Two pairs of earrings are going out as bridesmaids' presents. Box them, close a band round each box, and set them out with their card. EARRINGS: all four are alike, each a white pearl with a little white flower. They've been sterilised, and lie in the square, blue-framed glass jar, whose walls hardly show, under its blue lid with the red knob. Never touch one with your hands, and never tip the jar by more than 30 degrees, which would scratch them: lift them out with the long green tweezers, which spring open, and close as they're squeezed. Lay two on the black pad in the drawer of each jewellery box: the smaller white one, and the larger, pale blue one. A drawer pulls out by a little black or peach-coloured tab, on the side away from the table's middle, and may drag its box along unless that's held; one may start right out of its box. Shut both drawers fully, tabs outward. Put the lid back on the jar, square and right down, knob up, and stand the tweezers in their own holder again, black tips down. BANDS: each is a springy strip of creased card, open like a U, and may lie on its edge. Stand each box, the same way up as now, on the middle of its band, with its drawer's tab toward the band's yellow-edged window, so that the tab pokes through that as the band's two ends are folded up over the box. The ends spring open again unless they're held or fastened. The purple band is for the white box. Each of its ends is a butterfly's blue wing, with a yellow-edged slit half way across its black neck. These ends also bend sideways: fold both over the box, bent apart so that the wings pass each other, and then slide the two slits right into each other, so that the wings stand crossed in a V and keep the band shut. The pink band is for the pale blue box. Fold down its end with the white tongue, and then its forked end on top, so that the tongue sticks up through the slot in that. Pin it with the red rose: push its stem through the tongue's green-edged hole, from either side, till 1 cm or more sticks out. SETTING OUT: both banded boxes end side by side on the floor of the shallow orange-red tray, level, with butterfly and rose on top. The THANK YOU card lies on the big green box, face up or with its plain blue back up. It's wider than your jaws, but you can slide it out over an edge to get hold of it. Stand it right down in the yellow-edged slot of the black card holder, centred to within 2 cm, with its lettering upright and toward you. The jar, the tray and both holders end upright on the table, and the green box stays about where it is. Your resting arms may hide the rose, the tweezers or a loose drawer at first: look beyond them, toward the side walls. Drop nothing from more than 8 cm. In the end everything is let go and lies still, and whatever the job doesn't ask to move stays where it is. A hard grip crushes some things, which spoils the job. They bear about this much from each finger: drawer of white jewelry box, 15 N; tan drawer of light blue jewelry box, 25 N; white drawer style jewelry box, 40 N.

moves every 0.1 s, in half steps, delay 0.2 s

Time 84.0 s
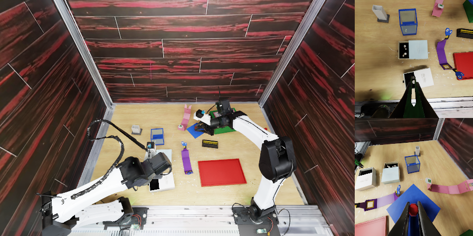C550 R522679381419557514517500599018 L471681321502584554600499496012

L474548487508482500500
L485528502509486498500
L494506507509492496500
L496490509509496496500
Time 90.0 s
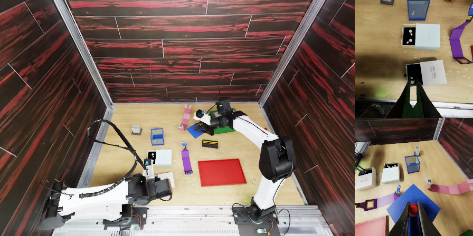C550 R522679381419557514517500599018 L468690318498582557600499505019

L500440610502524501500
L513458625499540502500
L528466638499552502500
L543462646503560497500
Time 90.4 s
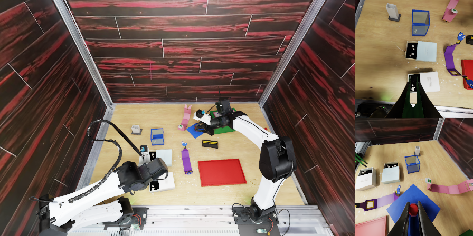C550 R522679381419557514517500599018 L462682332496582558600499509019

L549460653505564495500
L548454657510564492500
L545446659513562489500
L543444660516558488500
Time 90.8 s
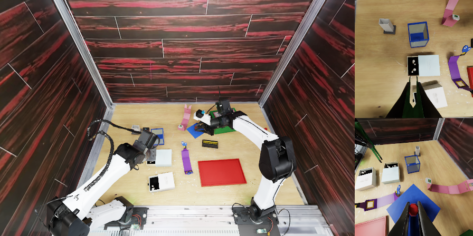C550 R522679381419557514517500599018 L462681357504585552599503488019

L537454652511556490500
L529462642504554491500
L526500612506546491500
L525540585506538491500
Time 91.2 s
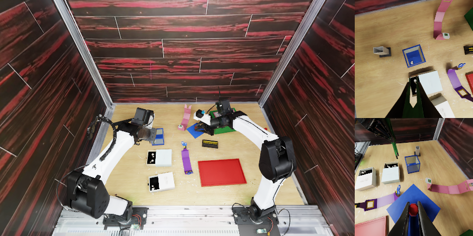C550 R522679381419557514517500599018 L463677380515585550595502469019

L521556539506528491500
L517550521511520488500
L506542508511514488500
L500530506514510487500
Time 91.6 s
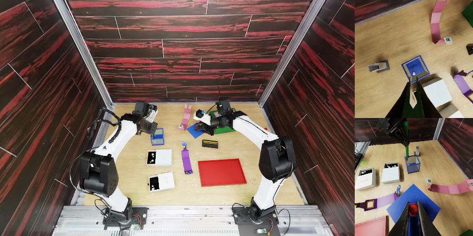C550 R522679381419557514517500599018 L463687384520587546591501459019

L505502514518508488500
L508480519518506488500
L511468521517506490500
L511468521515506489500
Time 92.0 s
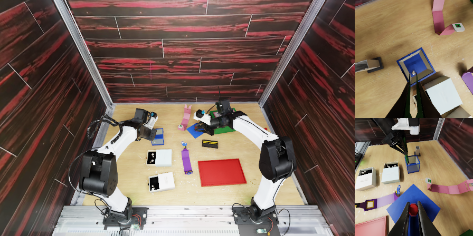C550 R522679381419557514517500599018 L462694382521586545591500458019

L509470519515506491500
L510470517513506491500
L510470517513506491500
L510470517513504491500
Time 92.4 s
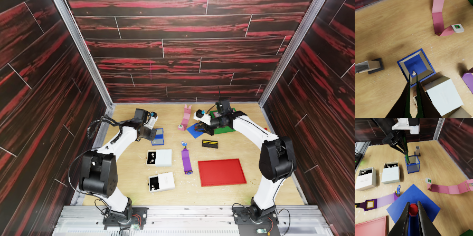C550 R522679381419557514517500599018 L462694383521586546590500457019

L510470517513504489500
L510470517513504489500
L510470517513504491500
L510472517513504491500
L510472517513504491500
L510472517513504491500
L510472517513504491500
L510472517513504491500
L509474515511504490500
L508482510508504492500
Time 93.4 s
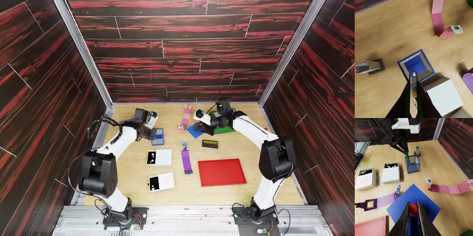C550 R522679381419557514517500599018 L462693384523585548590500457019

L507490506503504495500
L505496503
L504498501
L503498503
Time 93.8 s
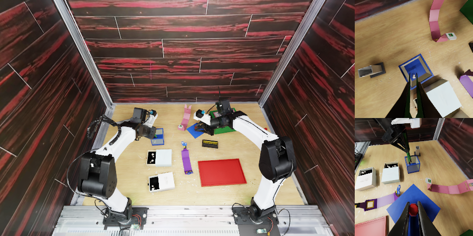C550 R522679381419557514517500599018 L463691385525583550590499456019

L501498502
L504508499488488505500
L505518495477476510500
L503522495469468515500
L502532492465466516500
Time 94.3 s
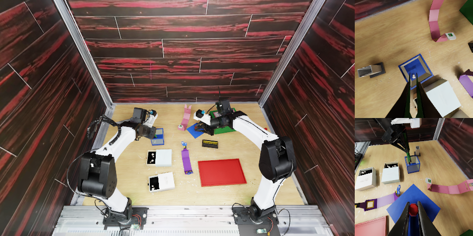C550 R522679381419557514517500599018 L462690385523584550591499459019

L495546488470472513500
L491550487479478511500
L493544488485486509500
L496540491490492508500
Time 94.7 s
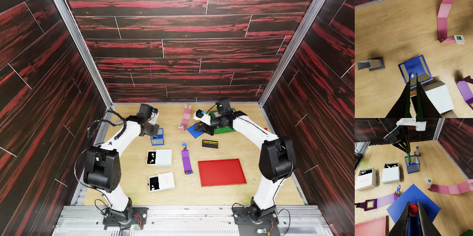C550 R522679381419557514517500599018 L463693386514589543596499471019

L496542491490498506500
L496544493489500503500
L497538497491502502500
L500532500493502502500
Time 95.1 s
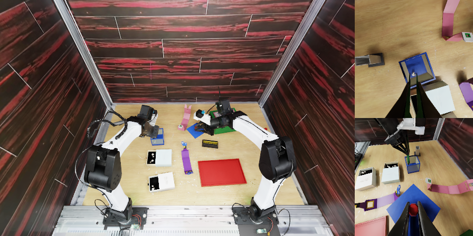C550 R522679381419557514517500599018 L463695385512590542596500472019

L501520498496502501500
L501508498498502501500
L501508496
L501510496
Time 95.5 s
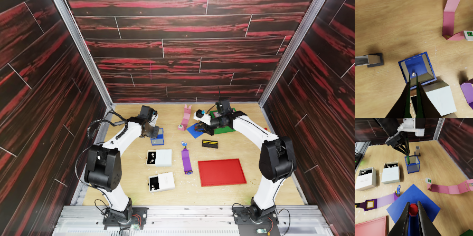C550 R522679381419557514517500599018 L463695385512590542596500472019

L501510496
L501508496
L501510496
L501510496
L501510496
L501510496
L501510496
L501508496
L501508496
L501508496
L501508496
L499512496
L500514494
L500516494
L499512496
L500506500500500500489
L502504501500500500489
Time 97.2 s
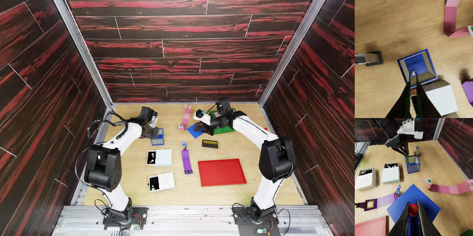C550 R522679381419557514517500599018 L463697383512591540596500471019

L498504499499498502493
L498504499499498502494
L498504499499498502494
hold
L498502501
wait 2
L500484500
L499464498495500503490
L501442502498498501490
L506426510504498499490
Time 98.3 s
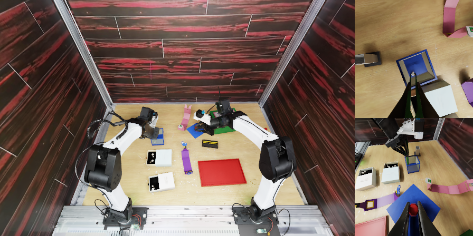C550 R522679381419557514517500599018 L463696383513591540596499471015

L510420511505498497490
L509414506505498497490
L507398489
L506396470
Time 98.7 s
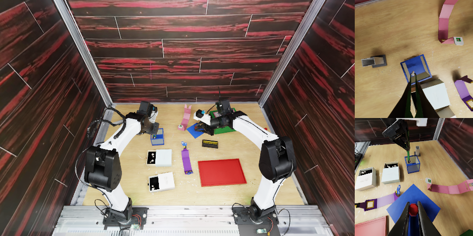C550 R522679381419557514517500599018 L464683387514589544596499471015

L506436423500498500490
L505470388
L498500351496498501490
L492514343493496502490
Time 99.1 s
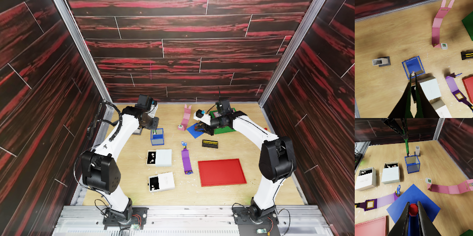C550 R522679381419557514517500599018 L466675379515588545595499470015

L491514353495494503490
L491512361497494503490
L491510367499492502490
L489512367499490504490
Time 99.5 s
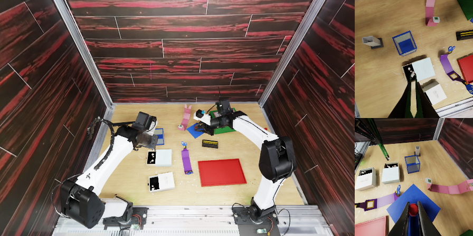C550 R522679381419557514517500599018 L466677354515589542595499468015

L487512368499490504490
L482514371498488506490
L476526401498484506490
L472538426498482508490
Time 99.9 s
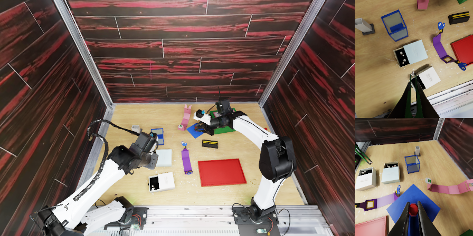C550 R522679381419557514517500599018 L468679329518589543593499464015

L479548470501480504490
L490548499506482500490
L497530512507486496490
L504506516510490494490
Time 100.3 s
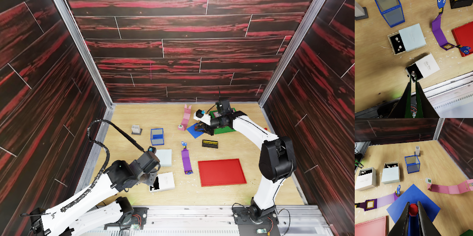C550 R522679381419557514517500599018 L466688322513590541595501469015

L504488516510494494490
L501488513507494496490
L499490510507496498490
L498492508506496500490
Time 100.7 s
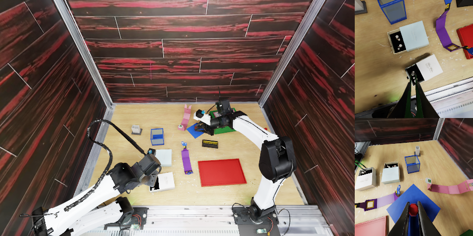C550 R522679381419557514517500599018 L467689323514589543595499470015

L498492506504496499490
L496492507504496499490
L496492507504496499490
L497492505504496499490
L498492506
L498492506
L497492505
L497492505
L497492505
L497492505
L496504507506496500490
L496518509506494500490
L496528509506494500490
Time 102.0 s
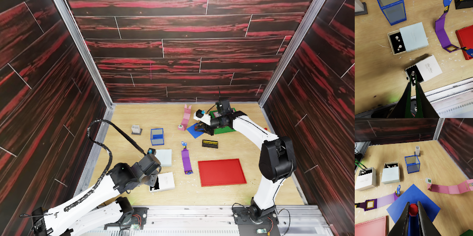C550 R522679381419557514517500599018 L467688323515589544596499470015

L497530510506494500490
L501522511506496500490
L503516511507496498490
L504506507505498497490
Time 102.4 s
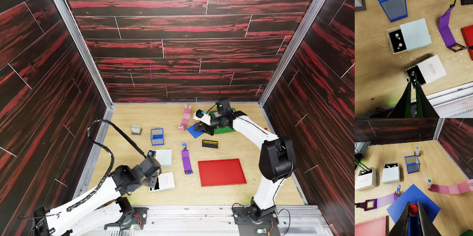C550 R522679381419557514517500599018 L466695323513589544596500472015

L505502505502500499490
L503498503502500499514
L501500502502500501506
hold
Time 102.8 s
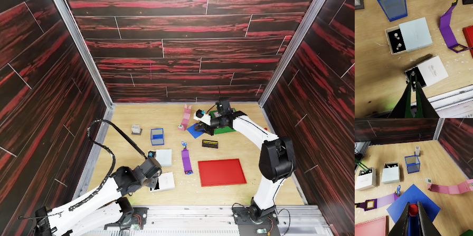C550 R522679381419557514517500599018 L467695324514588545596499472016

hold
hold
hold
hold
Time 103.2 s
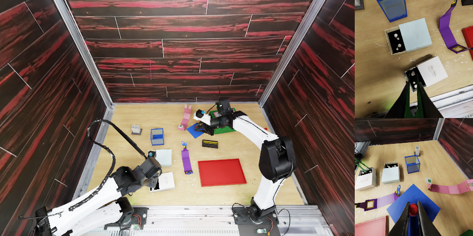C550 R522679381419557514517500599018 L467695324514588545596499472021

hold
hold
hold
R476492498500506500490 L499500502500500500494
R453484498502512501490 L500500500500500500494
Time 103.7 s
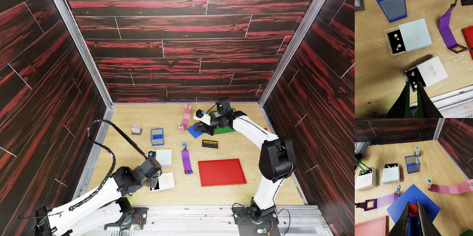C550 R522679381419557514517500598018 L467695324514588546596500472020

R432498501500518500490
R423514509498524499490
R423514519500530500490 L495466497
R420510529502536501490 L491432496498500501500
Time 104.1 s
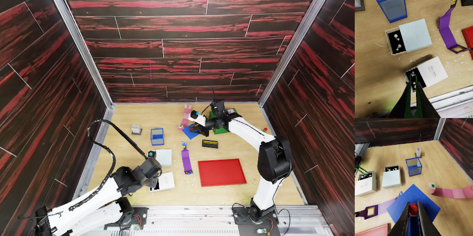C550 R510680379420558516521502598018 L467695324514588546596500472016

R412502537505538503490 L485412535501498498492
R408498542505538505490 L477410573503496497492
R408496544505540505490 L457446600500496500500
R409488548508540508490 L457470609497506503500
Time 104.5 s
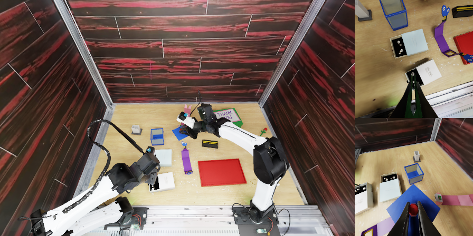C550 R496683379423559525533502594018 L463682332512586550598498479010

R409482547510540509490 L463476617498512499500
R410484545508540508490 L471468627503516497500
R413496539505542505490 L473460636508516494500
R419506533502542501490 L470456637512516493500
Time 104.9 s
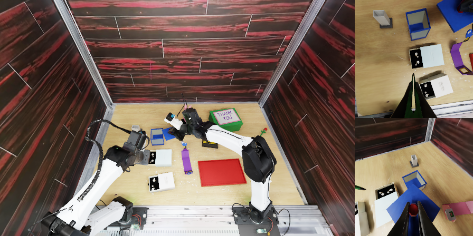C550 R480683381427558536545502589018 L453682350505589544599502485010

R425508532502540501490 L468456638512512493500
R429506533504538501490 L466460638510510492500
R441508534503536503490 L464466629506508493500
R448510532504534501490 L460472620500506494500
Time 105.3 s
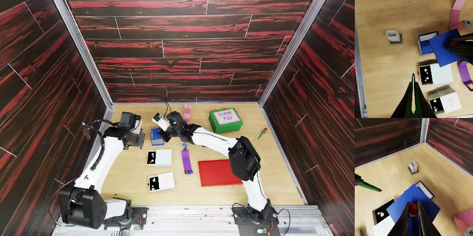C550 R466685382432558545557502582018 L445679372505589546599502485010

R480520538504524501490 L457474619500506494500
R504526547506516502490 L457474619500504494500
R521526547506512502490 L456478613500502494500
R523524547507510504490 L460480605498502493500
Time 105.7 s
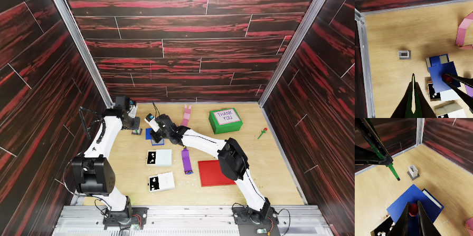C550 R461688383436558549562502578018 L436675393504588547599502487010

R525524548505508503490 L472510575498504493500
R523524545506506502490 L484542545498504493500
R515516537506506502490 L496544514498506493500
R507512527506504502490 L501526511500506494500
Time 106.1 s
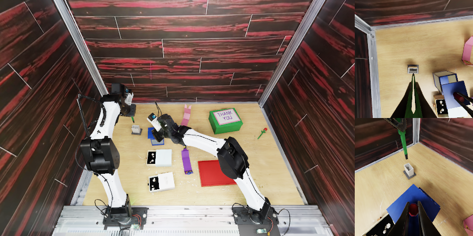C550 R464690387437558551564502577018 L431676405503588547599502489010

R503512519506502502490 L503508513504506493500
R502512517506502502490 L501502513504504493500
R502514517506502502490 L501504511502504492500
R504512518506504502490 L502506509502504494500
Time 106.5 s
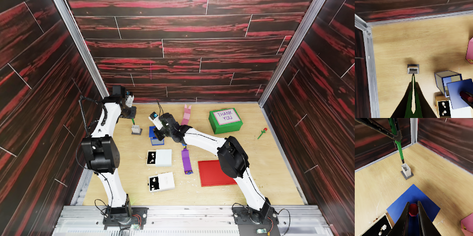C550 R464690389437557552564502576018 L431678406504588547599502488010

R504512518506504502490 L500506508502504494500
R502512517506504502490 L500506508502504494500
R502510517506504502490 L500506506500504494500
R502508517506504502490 L500506506500504494500
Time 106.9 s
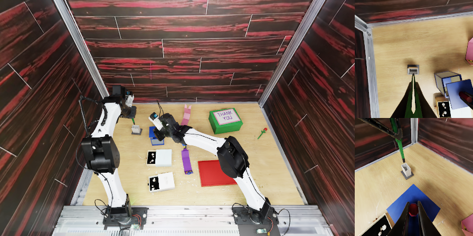C550 R464691389437557552564502577018 L431678406504588547599502488010

R504510518504504499490 L500506506500504494500
R504510518 L500506506500504494500
R504510518 L500506506500504494500
R504510518 L500506506500504494500
R504510518 L500506506500502494500
R502506517504504501490 L501500504
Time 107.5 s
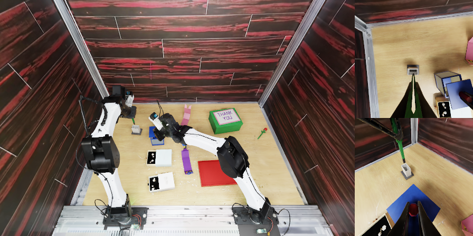C550 R464691389437558552564502577018 L431679406506588547599501487010

R502498515506504502490 L503494505
R503490513505502503490 L503492505
R501486511505502503490 L501492504
R502488509505502503490 L501492504
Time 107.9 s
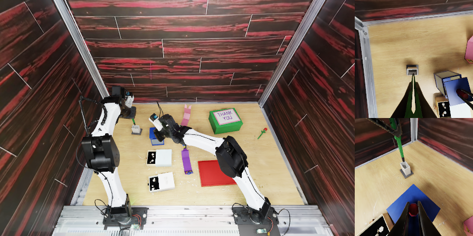C550 R464693389437558552564501576018 L431680406507589546599499487010

R502490509 L501492504
R502490507 L501492504
R502492507 L501492504
R502492507 L499492504
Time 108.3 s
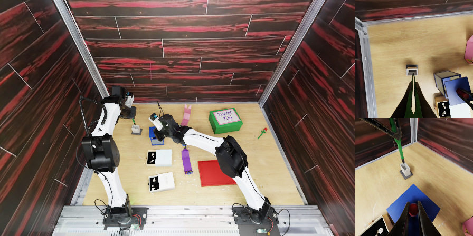C550 R464693390437557552564501577018 L431680406507588546599499486010

R502494507 L499496502
R502494507
R502492507
R502494507
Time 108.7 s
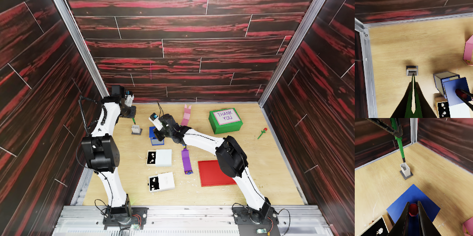C550 R464693390437557552564501577018 L431679407507588547599499486010

R502494507
R502494507
R502494507
R502494507
R503494505
R503496505
R503498503
hold
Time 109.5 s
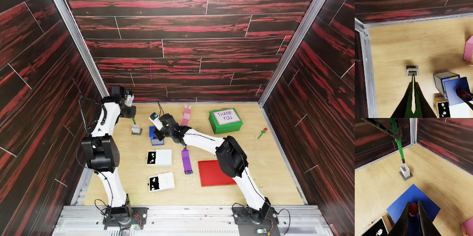C550 R464692390436556553565501576018 L431679407507588547599499486010

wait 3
R505502503501504498490 L497496495506500500500
R509502506503506497490 L491490494512500501500
R509506506502506499490 L492496492512500501500
R505508503 L495488495514500502500
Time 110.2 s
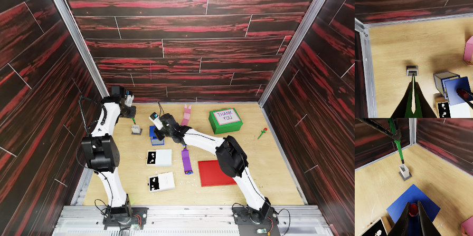C550 R465692391438556555566500575018 L430682406507588546599498487010

R501508496498498499490 L499478502516500502500
R494506490498494501490 L503482505514502502500
R494506492498494501490 L501488502512502501500
R496510493 L502494501510502501500
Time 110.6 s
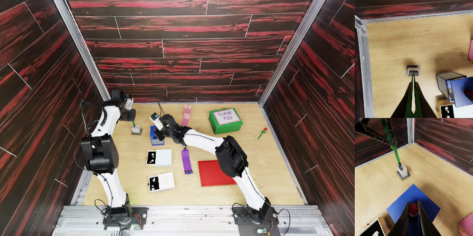C550 R465693392439556556567499575018 L430684406507587548599499487010

R496510493 L502518499506502502500
R498514493 L502536501502502501500
R498514493 L502540501
R496514493 L501538504
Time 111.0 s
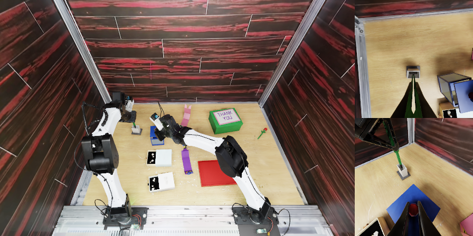C550 R465694391438556555566499575018 L430690406507588548599499487010

R496512493 L501540504
R496512493 L501544504
R496512493 L501532504
R496510493 L501520504
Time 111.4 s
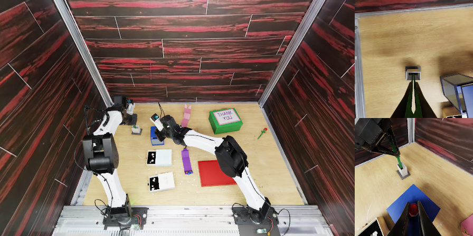C550 R466695391438556555566499575018 L430696406507587548599499487010

R496508493496496501490 L501506504
R496510491496496501490 L501502504
R496510493496496501490 L502504501
R498510493 L502504501
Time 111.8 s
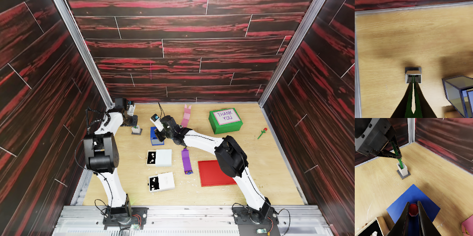C550 R465695391438556555566499575018 L430697406507587549599499487010

R498508493 L502504501
R497506495 L502504501
R499506496 L502504501
R499506496 L502504501
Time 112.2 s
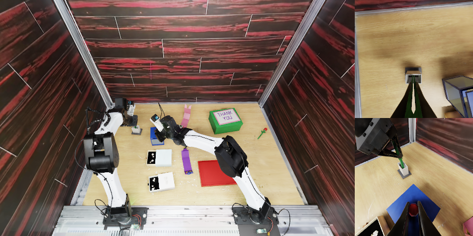C550 R465696391437556554565500576018 L430697406507587549599499487010

R499506496 L502504499
R499506496 L502504499
R499504496 L503504497
R499504496 L503506497
R497504497 L503506497
